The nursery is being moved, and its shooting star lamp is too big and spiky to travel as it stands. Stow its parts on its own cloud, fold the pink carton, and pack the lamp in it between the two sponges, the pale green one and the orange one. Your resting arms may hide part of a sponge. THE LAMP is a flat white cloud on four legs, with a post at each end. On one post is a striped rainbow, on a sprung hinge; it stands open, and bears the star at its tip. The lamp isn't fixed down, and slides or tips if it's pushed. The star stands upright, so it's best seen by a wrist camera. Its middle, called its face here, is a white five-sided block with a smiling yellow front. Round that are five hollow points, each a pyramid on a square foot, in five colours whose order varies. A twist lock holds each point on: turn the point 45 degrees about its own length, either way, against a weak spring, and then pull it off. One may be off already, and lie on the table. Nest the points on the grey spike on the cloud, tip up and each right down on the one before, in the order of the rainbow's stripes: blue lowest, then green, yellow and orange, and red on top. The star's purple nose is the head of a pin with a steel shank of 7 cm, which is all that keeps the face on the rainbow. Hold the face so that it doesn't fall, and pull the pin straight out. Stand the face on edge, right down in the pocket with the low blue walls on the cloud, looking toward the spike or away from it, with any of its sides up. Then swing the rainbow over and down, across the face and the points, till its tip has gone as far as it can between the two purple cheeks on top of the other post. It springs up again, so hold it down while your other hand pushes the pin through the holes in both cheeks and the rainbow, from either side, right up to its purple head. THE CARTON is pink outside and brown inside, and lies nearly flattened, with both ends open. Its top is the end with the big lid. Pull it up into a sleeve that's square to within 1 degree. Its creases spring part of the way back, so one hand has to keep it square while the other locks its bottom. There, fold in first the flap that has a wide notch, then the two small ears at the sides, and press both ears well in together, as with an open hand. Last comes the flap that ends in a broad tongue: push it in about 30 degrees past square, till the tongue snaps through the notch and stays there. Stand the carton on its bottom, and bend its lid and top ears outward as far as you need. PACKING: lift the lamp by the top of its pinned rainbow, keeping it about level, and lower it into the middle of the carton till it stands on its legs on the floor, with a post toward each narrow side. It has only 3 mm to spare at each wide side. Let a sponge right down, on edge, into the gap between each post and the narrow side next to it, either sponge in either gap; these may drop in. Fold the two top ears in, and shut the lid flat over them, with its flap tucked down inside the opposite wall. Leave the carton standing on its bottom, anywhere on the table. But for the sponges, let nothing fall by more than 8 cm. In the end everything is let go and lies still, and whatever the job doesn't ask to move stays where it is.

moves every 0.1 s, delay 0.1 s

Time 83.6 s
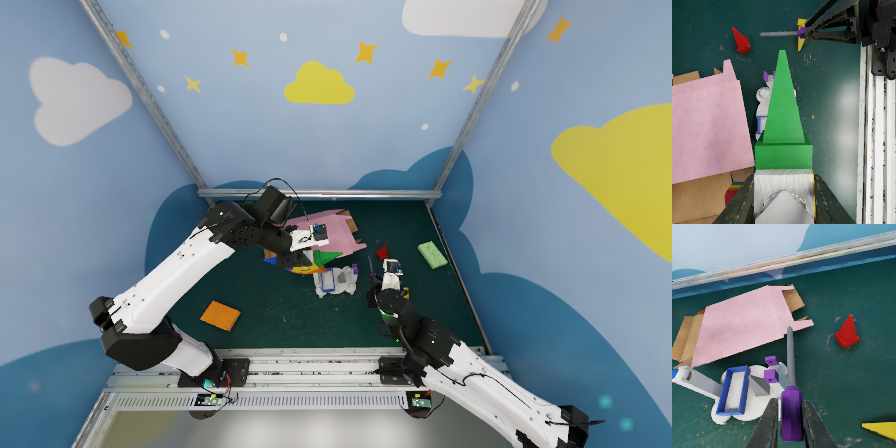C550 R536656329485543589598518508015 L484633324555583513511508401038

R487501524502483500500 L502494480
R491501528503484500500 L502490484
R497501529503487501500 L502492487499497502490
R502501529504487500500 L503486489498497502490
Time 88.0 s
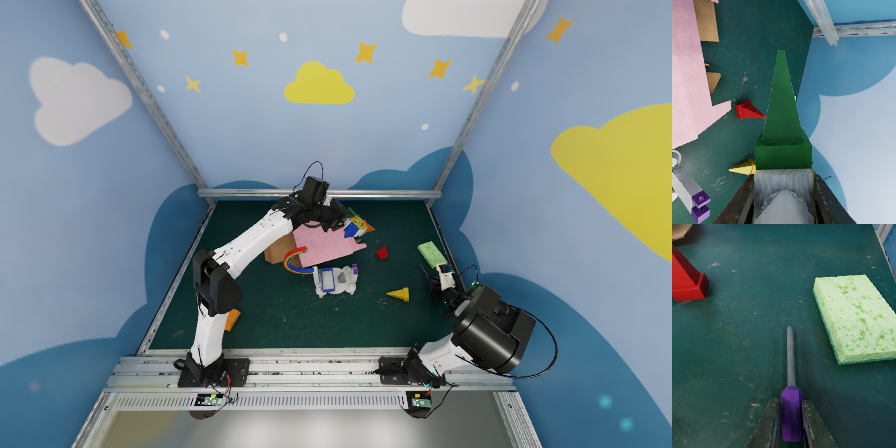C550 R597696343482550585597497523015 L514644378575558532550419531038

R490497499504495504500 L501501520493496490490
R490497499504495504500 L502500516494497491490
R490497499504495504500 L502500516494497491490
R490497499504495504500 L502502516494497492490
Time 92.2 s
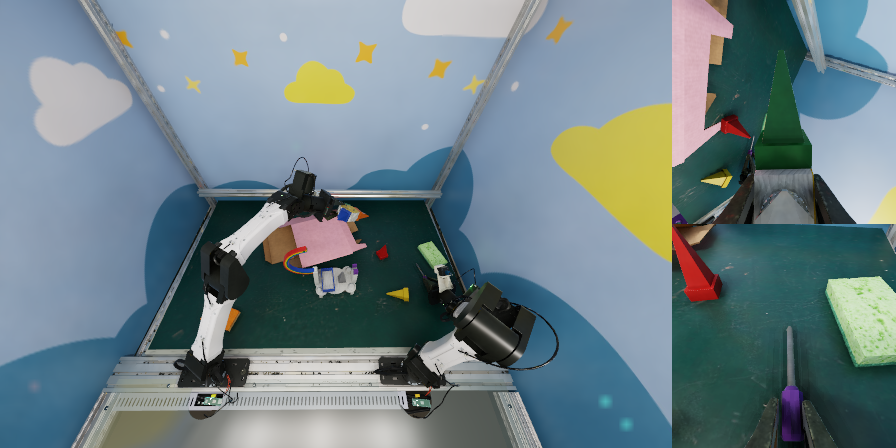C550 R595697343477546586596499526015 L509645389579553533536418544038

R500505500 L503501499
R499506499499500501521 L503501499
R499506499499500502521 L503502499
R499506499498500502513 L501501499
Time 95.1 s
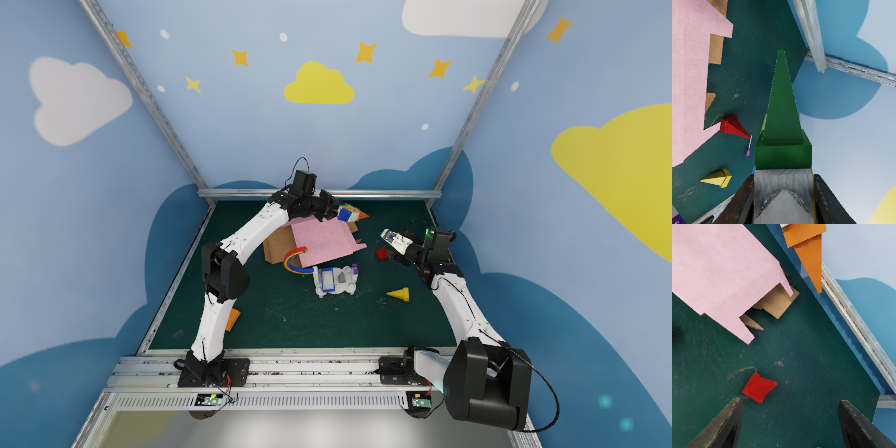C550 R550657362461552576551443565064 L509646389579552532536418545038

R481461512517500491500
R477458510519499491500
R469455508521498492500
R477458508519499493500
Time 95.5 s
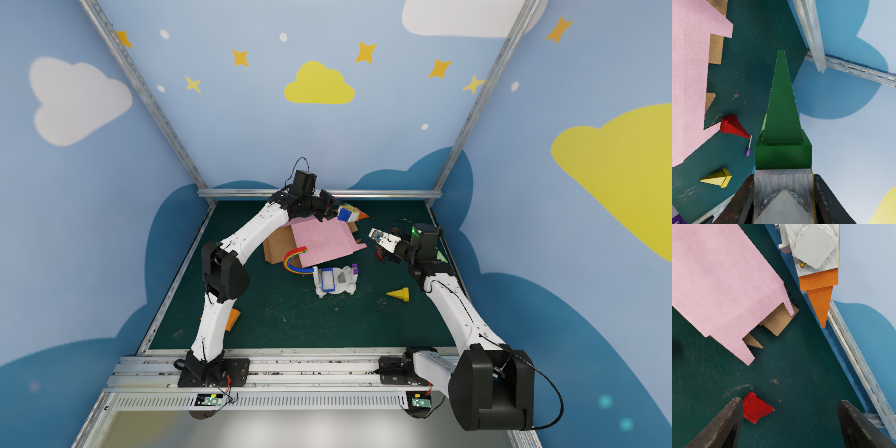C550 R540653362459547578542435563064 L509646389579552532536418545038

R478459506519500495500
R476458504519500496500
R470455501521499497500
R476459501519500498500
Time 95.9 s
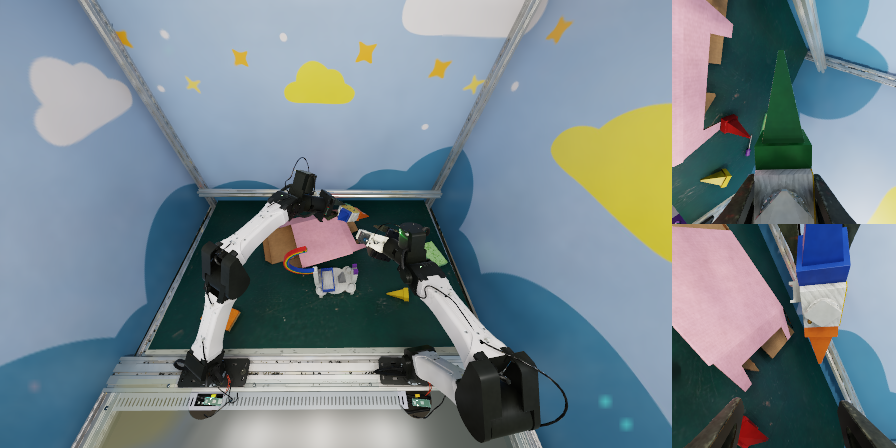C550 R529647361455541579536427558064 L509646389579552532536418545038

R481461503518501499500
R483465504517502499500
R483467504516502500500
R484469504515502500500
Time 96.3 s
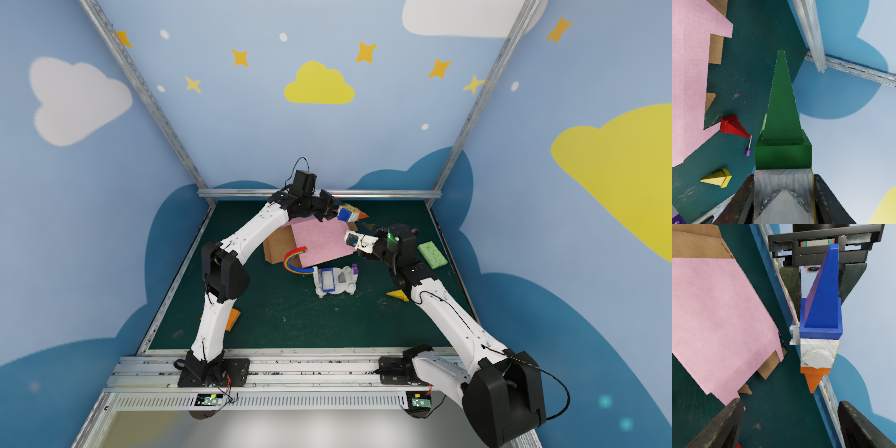C550 R519642360451534580532421553064 L509646389579552532536418545038

R492474510513503501500
R497478514511504501500
R498482516509505501500
R497481515509504501500
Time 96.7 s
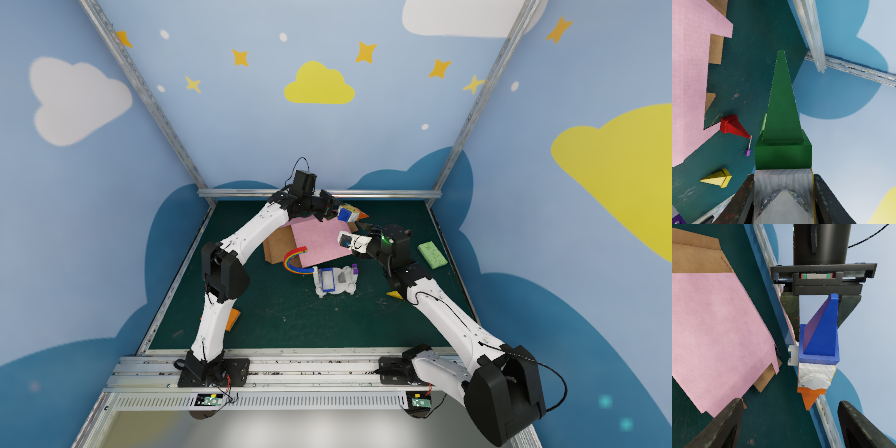C550 R517643361451533581531420551064 L509646389579552532536418545038

R497477515510504501500
R497474515511504502500
R496472516511504502500
R497471514511503502500
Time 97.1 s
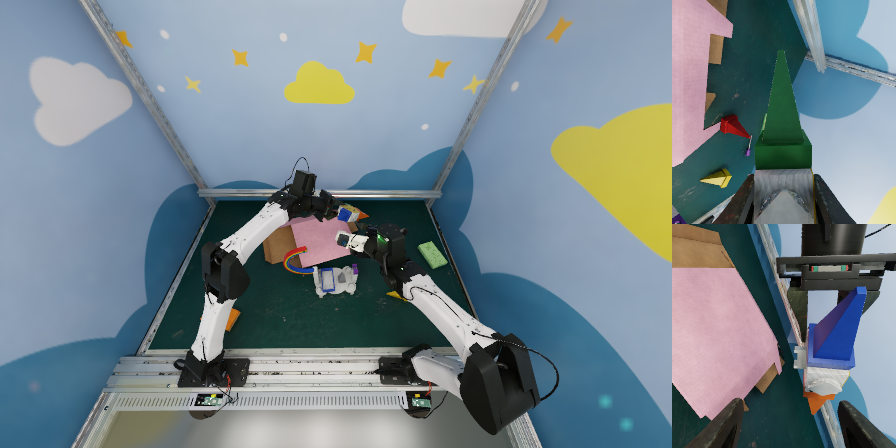C550 R516645363451533581531420552064 L509646389579552532536418545038

R499471512510503502500
R500471509510503502500
R501471508510503502500
R501472508510503502500
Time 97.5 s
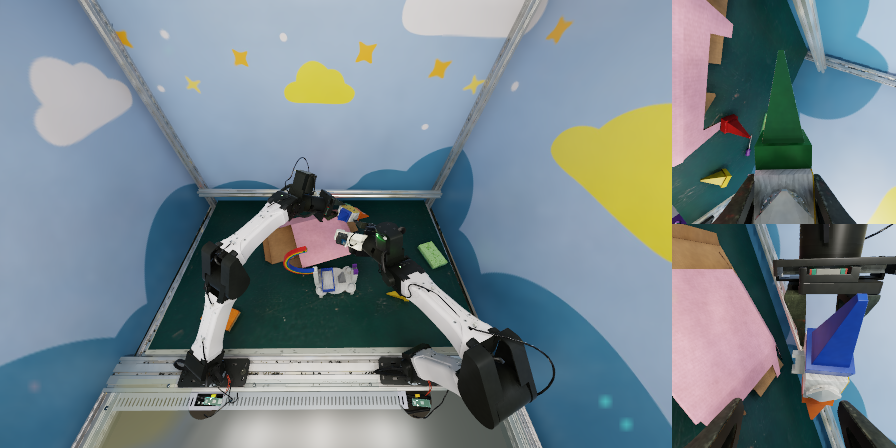C550 R515644364451533581531420551064 L509646389579552532536418545038

R501472508510503502500
R501472508510503502500
R501473508510503502500
R501473508509503502500
R501476507508503502500
R501480506507503501500
R501482505506503501500
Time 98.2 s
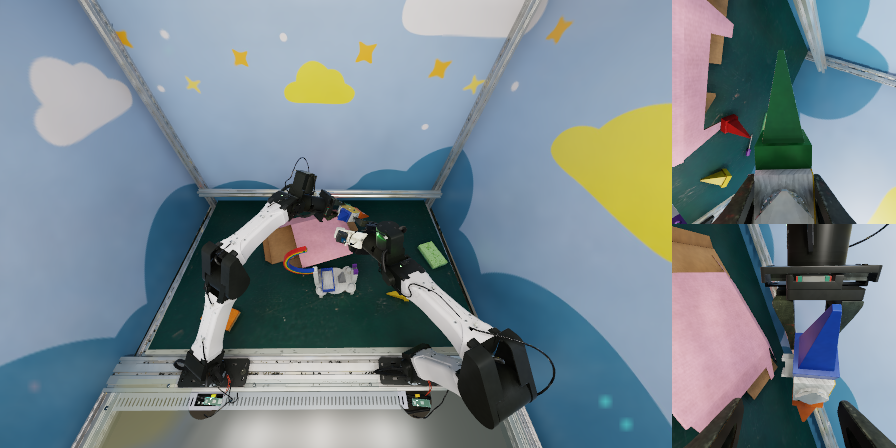C550 R515642365452530582532418548064 L509646389579552532536418545038

R501483505506503501500
R501482504506503501500
R501482504506502501500
R500483504506502501500
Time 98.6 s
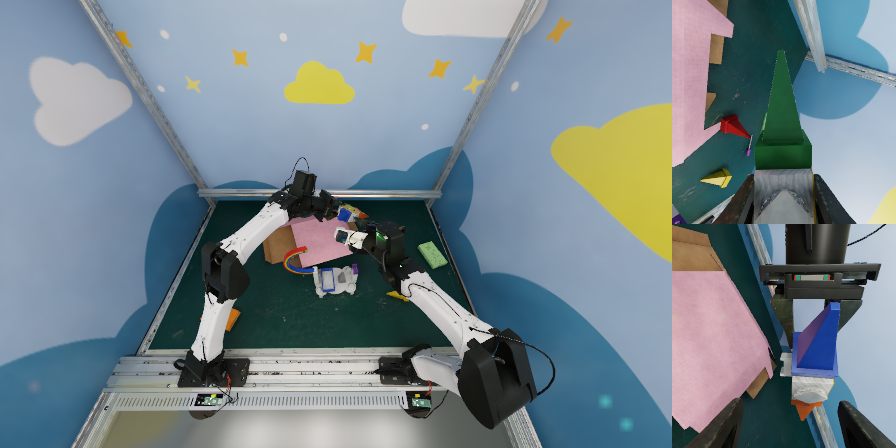C550 R516642365452530583532418548064 L509646389579552532536418545038

R500483504506502501500
R500483504506502501500
R500483504506502501500
R500482504506502501500
R501484504505502501500
R501488503504502501500
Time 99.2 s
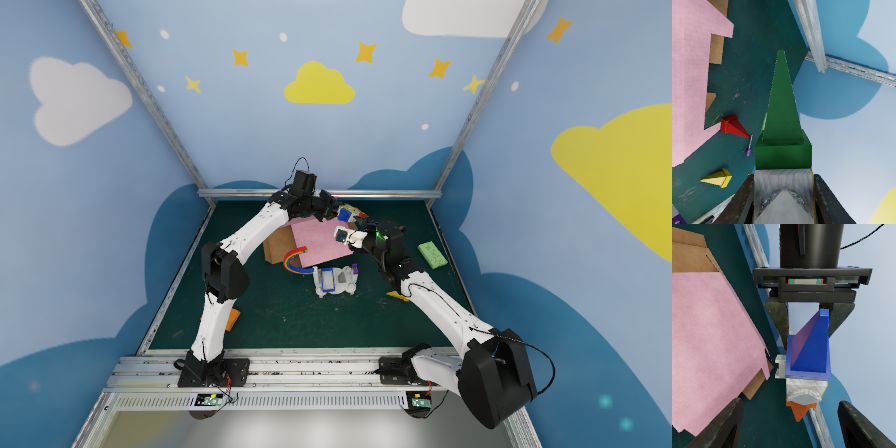C550 R515639366453527584532417546064 L509646389579553532536418545038

R501492502503501501500
R501494501
R501494501
R501495501
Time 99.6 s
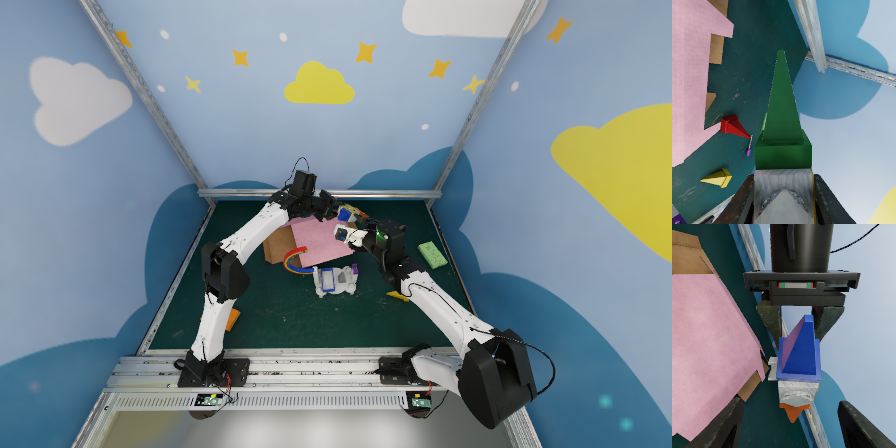C550 R515639366453526584533417545064 L509646389579553532536418545038

R501496501
R501496501
R494494506502500503500
R487493511502499505500
R487494511502499505500
R489496513501500505500
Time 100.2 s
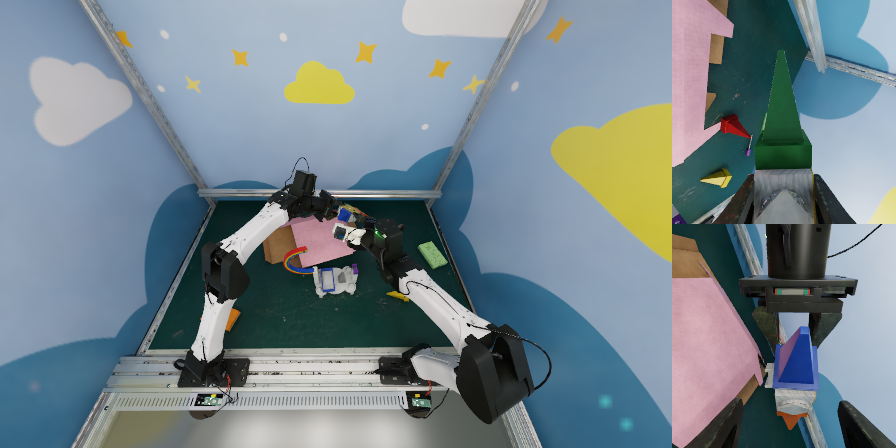C550 R512639369451525584534417544064 L509646389579553532536418545038

R491497512501501504500
R492496514501501504500
R494496510501501503500
R496496509500501503500
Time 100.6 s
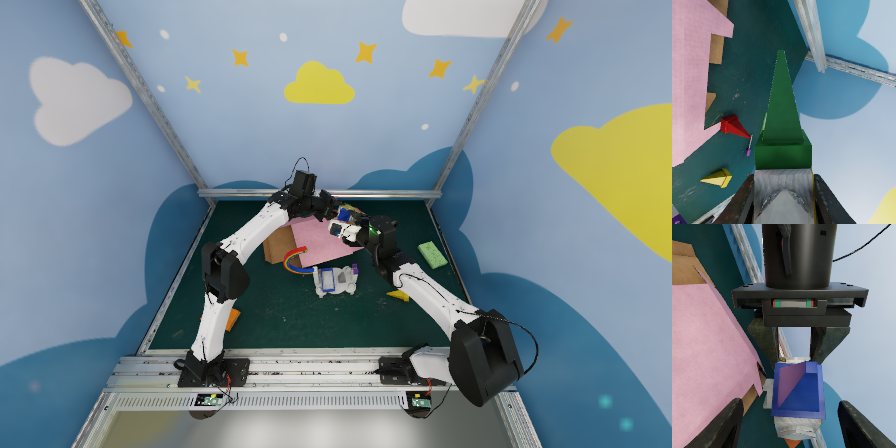C550 R510639372451524584534417544064 L509646389579553532536418545038

R496496508
R495497509
R495499509
R495500509
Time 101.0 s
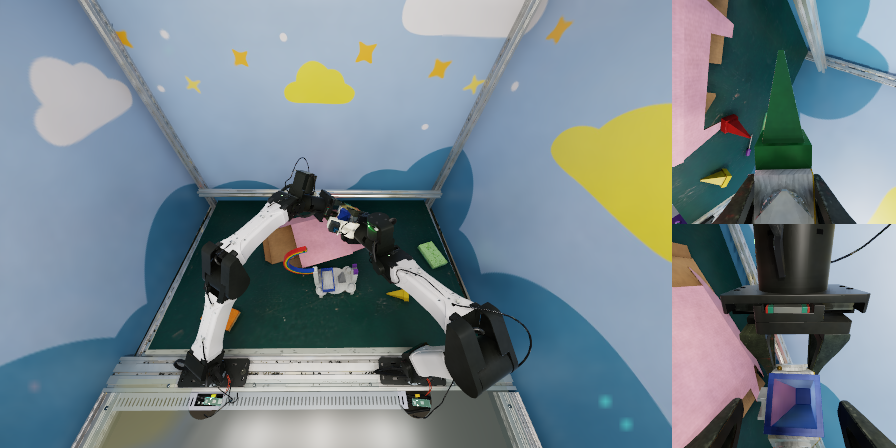C550 R509639374451524584535417544064 L509646389579553532536418545038

R496499507
R497498505
R499497503
R499496502
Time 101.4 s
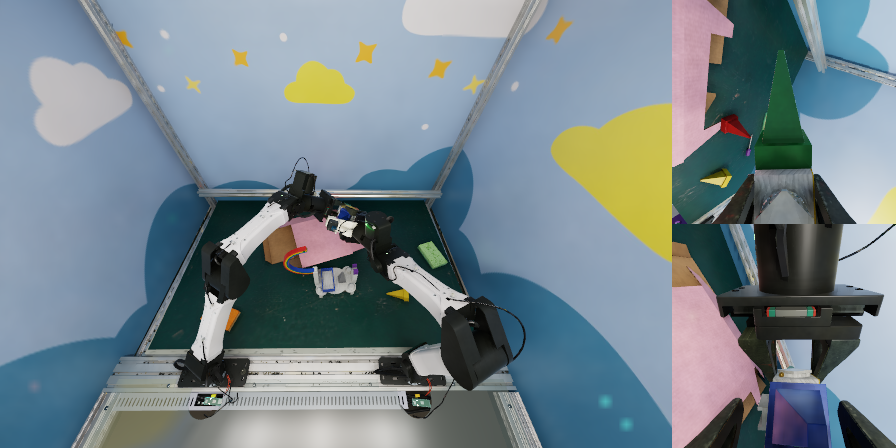C550 R508640375451524584535417544064 L509646389579553532536418545038

R499497502
R500497502
R500497502
R500497502
R500497502
R500498502
R500498502
R500498502
R500499501
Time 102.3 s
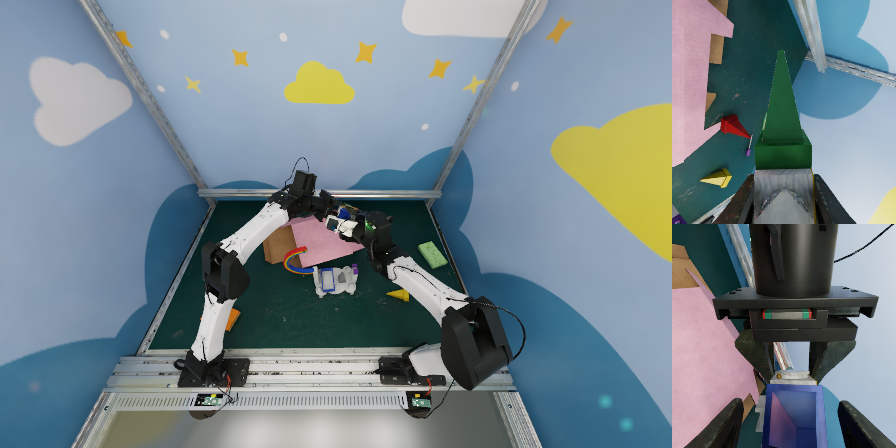C550 R508639376451523584535417544064 L509646389579553532536418545038

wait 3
R500499501500501501494
R500499501500501501494
R499500501500500501488
R499500501500500501488
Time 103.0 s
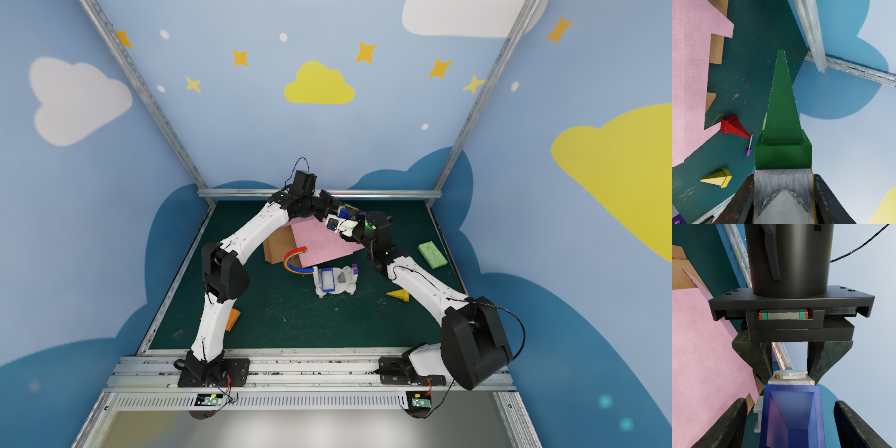C550 R508639376451523584536418543051 L509646389579553532536418545038

R499500501500500500488
R500500500500500500488
R500500500500500500488
R500500500500500500488
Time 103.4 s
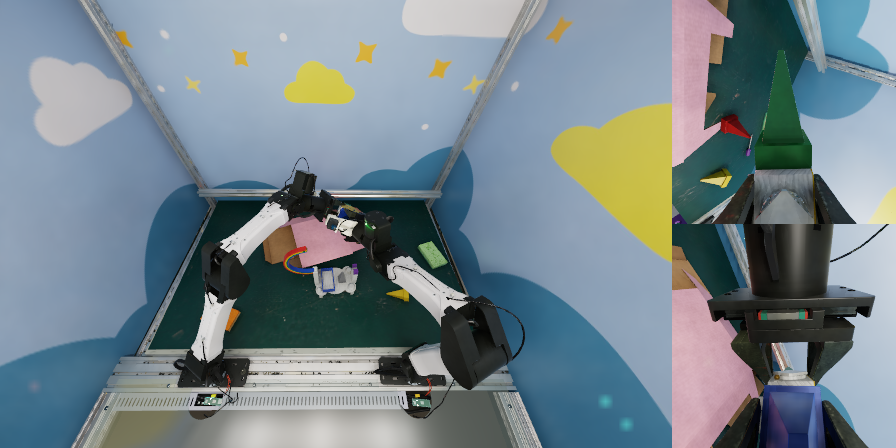C550 R508639376451522584537418543038 L509646389579553532536418545038

R500500500500500500488
R500500500500500500494
R500500500500500500494
R500500500501502503494
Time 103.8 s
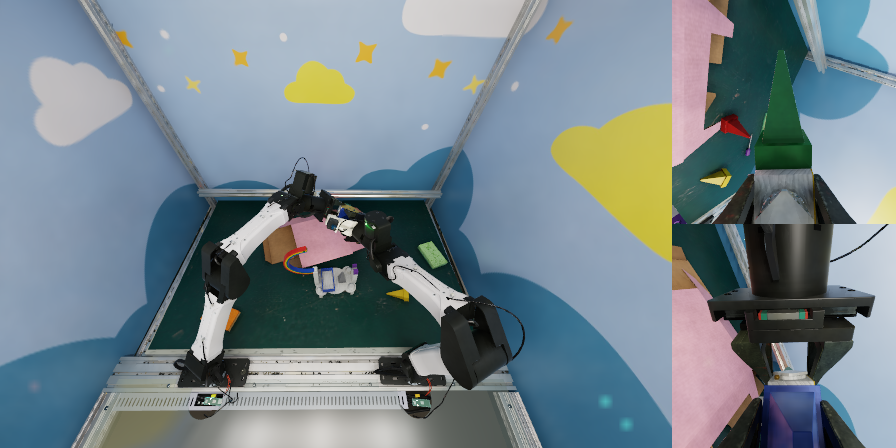C550 R508639376451522584537418543038 L509646389579553532536418545038

R500500500503505507504
R500500500505508512500
R501499500507511516500
R501499500508512518500
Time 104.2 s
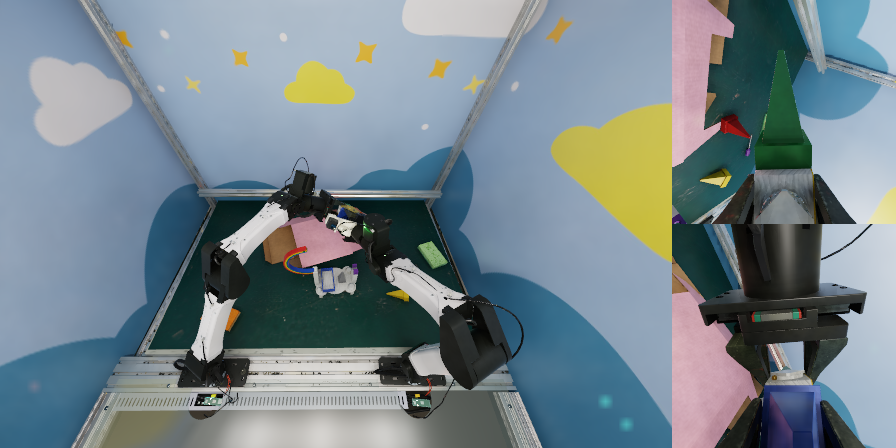C550 R508639376455516588546419538038 L509646390579553532536418545038

R501499500509513519500
R502498500509514520500
R503498499509514520500
R504498499509514520500 L503500499
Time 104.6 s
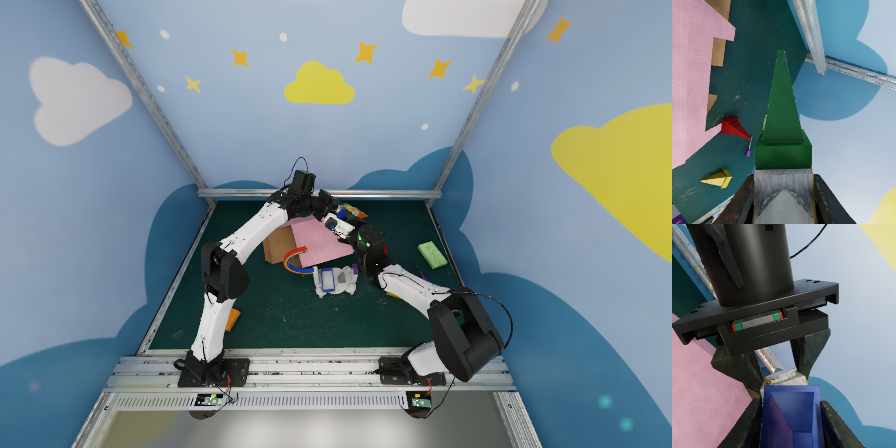C550 R508639377466502594563427524038 L508646390579553533536418545038

R505498498509515520500 L503500498
R505498498509515520500 L503500498
R506498497509515520500 L504500498
R507498497509514520500 L505500497
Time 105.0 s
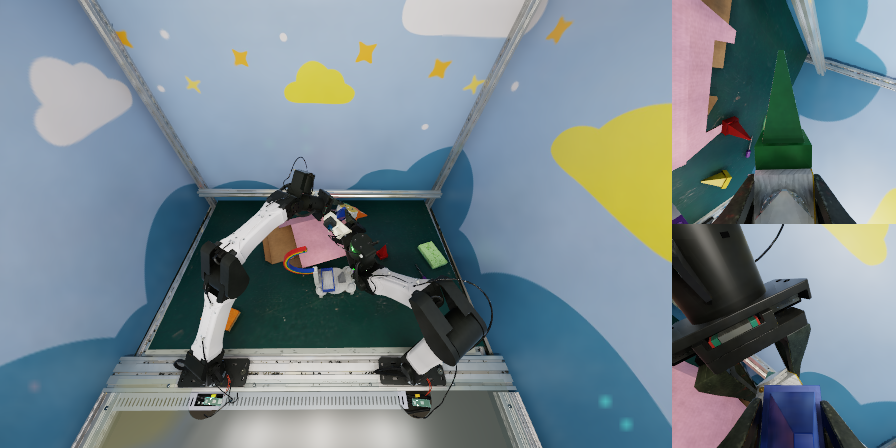C550 R507639377483487598580440506038 L507646391578553533536418545038

R508498496509514520500 L505500497
R507499496507510515500 L505500497
R506498497504506509500 L505500497
R505498498502503505500 L504499498
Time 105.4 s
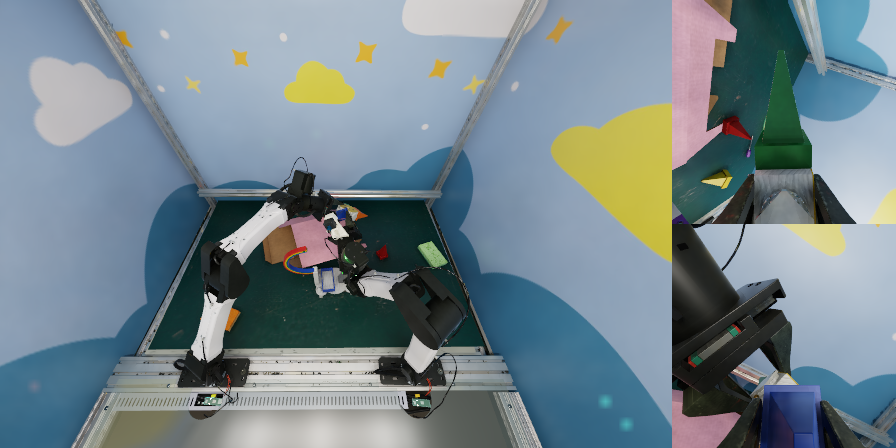C550 R508639376494479598587451495038 L508646390578553532536419546038

R504498499501501503500 L503499499
R499495493 L502500499
R496490487
R494486481
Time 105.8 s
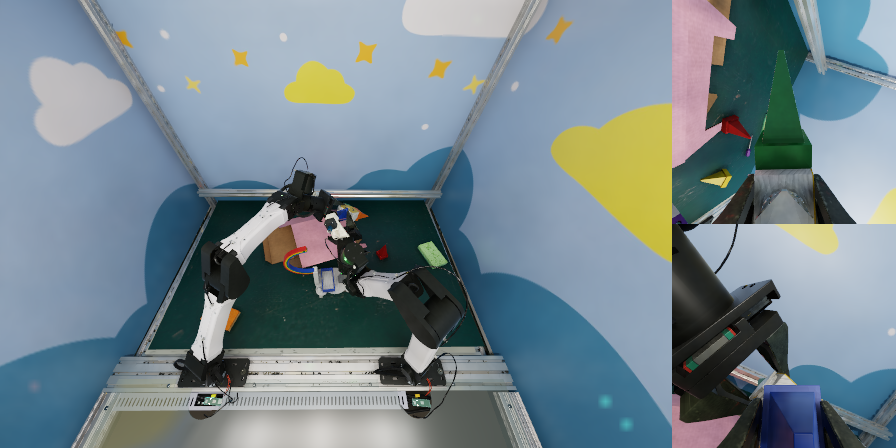C550 R509639375496479598588453493038 L508646390578553532536419546038

R493482478 L502499500
R498485483 L501498500
R503495490499502497500 L500498501
R505504496497502495500 L499498502
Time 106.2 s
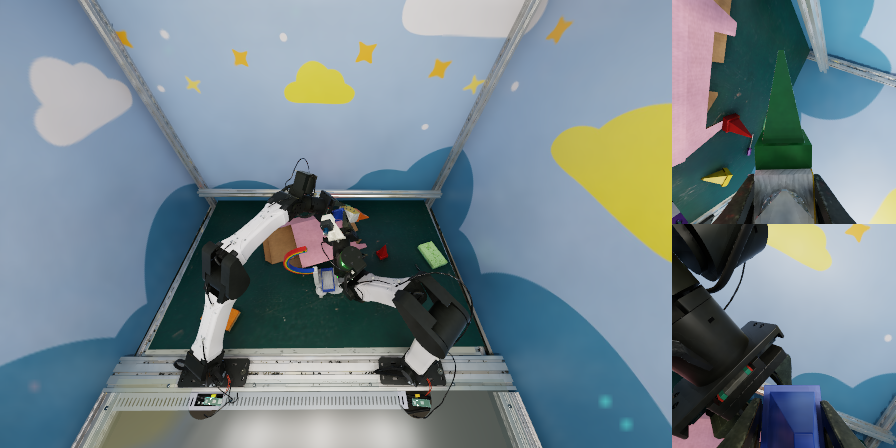C550 R505632370495475597590457494038 L509647389579553532536419546038

R505507498497502495500 L499497503
R504507498497501495500 L499497503
R504506497497501495500 L499497503
R504506497497501495500 L499497503
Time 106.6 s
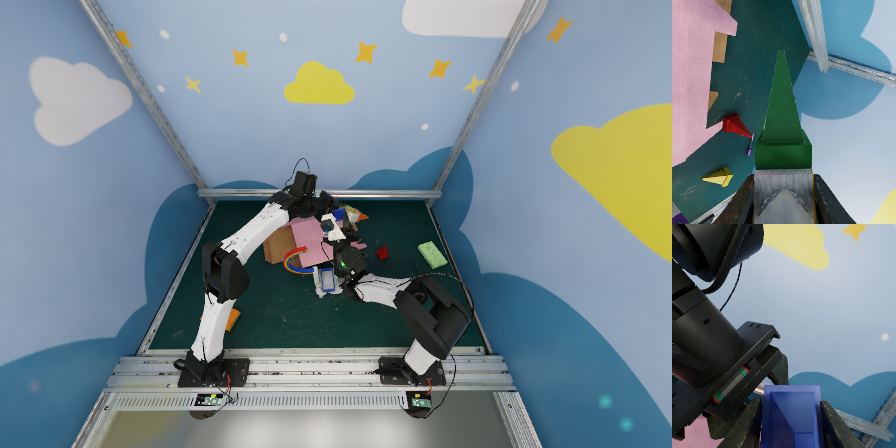C550 R505632370496476597590457493038 L509647389579553532536419546038

R504506497497501495500 L499497503
R503505497498501496500 L499497503
R503505497498501496500 L499497503
R503505497498500496500 L499497502
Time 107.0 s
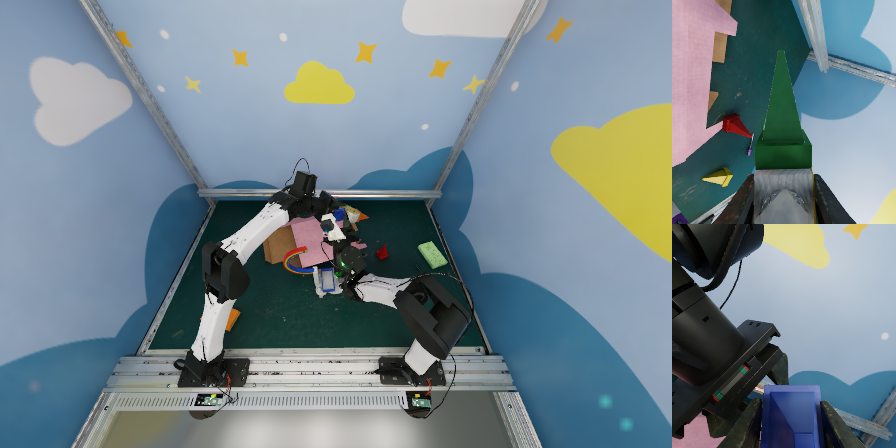C550 R506633370496476597590456493038 L509647389579553532536419546038

R503505497498500496500 L499497502
R503505497498500496500 L499497502
R503505497498500495500 L499497502
R503505497498500495500 L499497502
R503505497498500496500 L499497502
R503505497498501496500 L499497502
R504505497498501496500 L499497502
R503505497498500496500 L499497502
R503505497498500496500 L500497502
R503505497498500495500 L500497502
R503505497498500496500 L500497501
R503505497498500496500 L501497501
R503505497498500496500 L501497501
R503505497498500496500 L501497501
R504504488495501497500 L502497505506502498490
R504502480492501499500 L503497508510504497490
R503497469488500502500 L505498511516508496490
R503497464486501505500 L506500512521511496490
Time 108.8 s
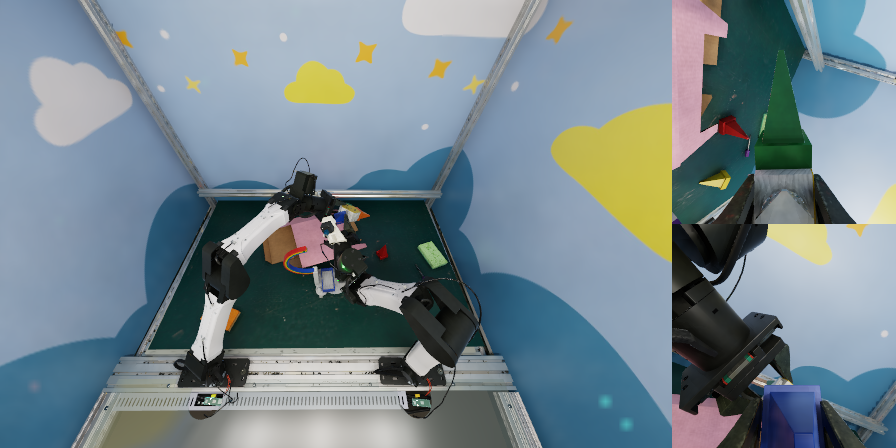C550 R506630363495481598590457496038 L511646390581548533536414537038

R504505464483502506500 L505500514525512495490
R505515468481503505500 L504500516527512495490
R506524472479503503500 L503500515529512495490
R506525474479503502500 L503499513530512495490
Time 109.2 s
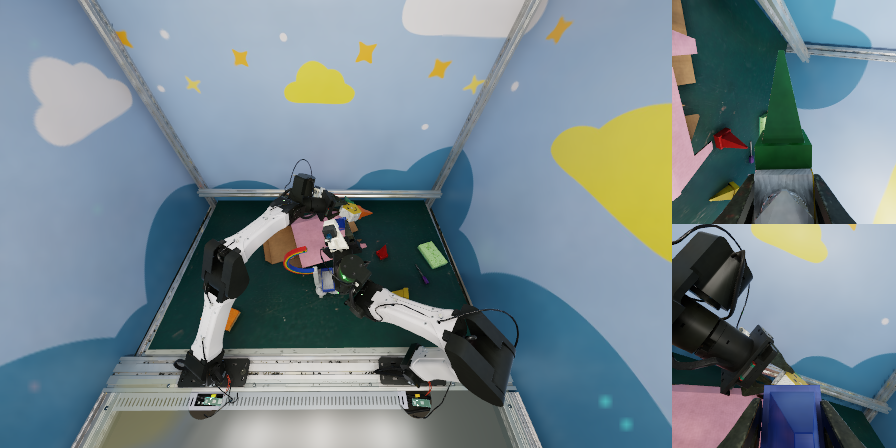C550 R506627353495492600593464502038 L512645393586538533534408516038

R506524476480503503500 L502502511530512496490
R506521478481503504500 L501504510530511496490
R506520480481504505500 L500505509530511496490
R506522480481504506500 L499509508530510497490
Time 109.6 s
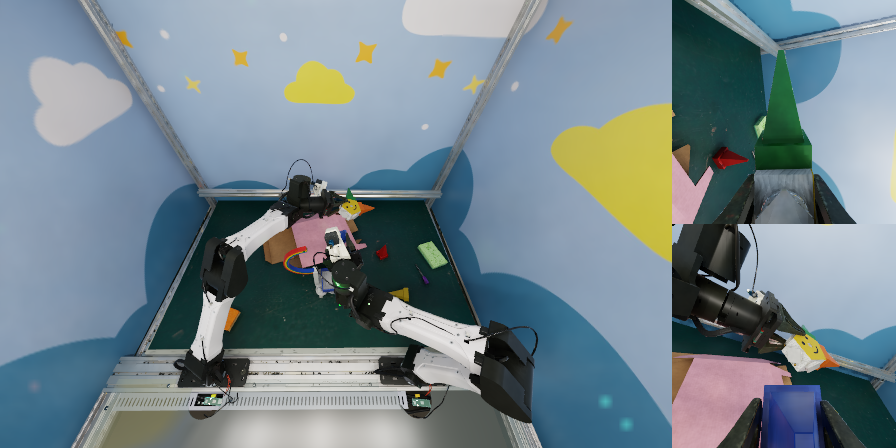C550 R506632345495510599595469508038 L512643394592524532530405487038

R507529482479504507500 L498512506530509498490
R508537483477504508500 L497515505530508498490
R509545489476504509500 L496516503530508498490
R507551492476503510500 L495515503530507498490
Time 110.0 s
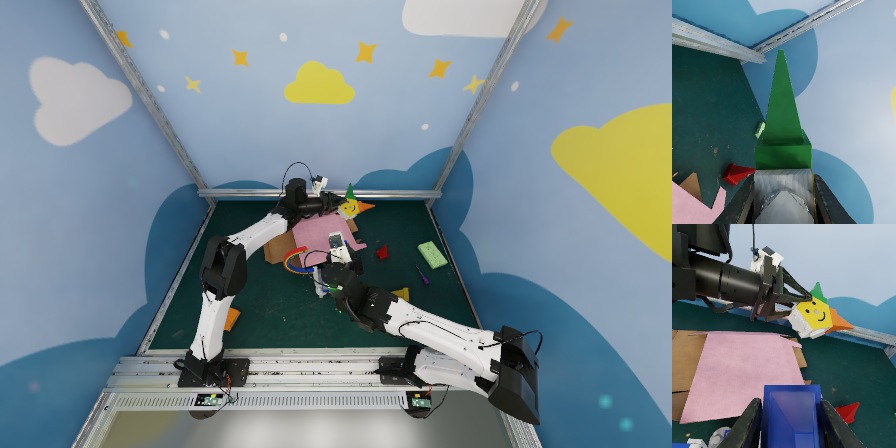C550 R507640341496528596597479511038 L511643394595513528524412460038

R504541495481502508500 L496514503523505499490
R503543499482502507500 L495514502522504499490
R502548503481501507500 L495514501521503499490
R502550504482501506500 L494517501520503499490
